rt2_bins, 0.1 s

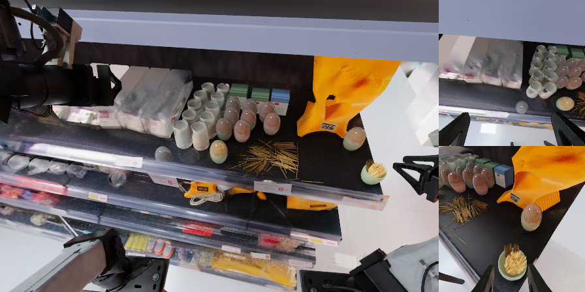R 264 -393 120, 76 50 -41, 55 -84 -1, 37. L 277 287 317, 83 -3 -56, -2 -100 2, 92. Camera -82 -2 572, 64 8 -76, 8 -100 -4

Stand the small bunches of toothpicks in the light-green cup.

1 128 128 128 128 128 128 154 128 128 128 128 128 128 0
